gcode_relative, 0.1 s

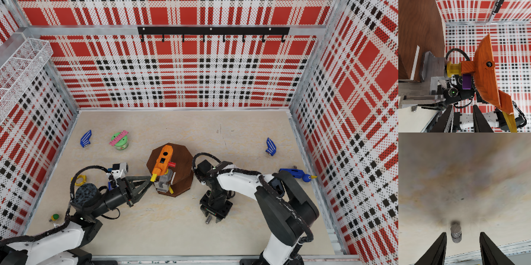R 173 -119 24, -24 12 -96, -54 -84 3, 41. L 238 99 183, 51 -86 0, -1 -1 100, 22. Camera -124 -61 876, 64 -1 -77, -1 -100 1

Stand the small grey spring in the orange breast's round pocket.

T1 G91 G1 X-0.3 Y0.7 Z-2.7 A0.0 B0.0 C0.0 S39.9
T2 G91 G1 X0.0 Y0.0 Z0.0 A0.0 B0.0 C0.0 S21.7
